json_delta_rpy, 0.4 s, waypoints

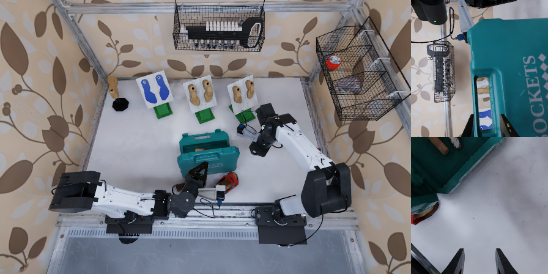R 252 -212 122, 7 17 -98, 84 -54 -3, 34. L 148 -4 203, 89 -45 -13, -12 5 -99, 27. Camera -122 -27 947, 47 3 -88, 1 -100 -2

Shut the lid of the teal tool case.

{"right": {"position": {"x": 5.7, "y": 0.7, "z": 8.2}, "rotation": {"roll": 0.7, "pitch": -3.7, "yaw": -1.6}, "grip": 0.37}, "left": {"position": {"x": 7.9, "y": 0.1, "z": 10.4}, "rotation": {"roll": -3.4, "pitch": -2.4, "yaw": 1.3}}}
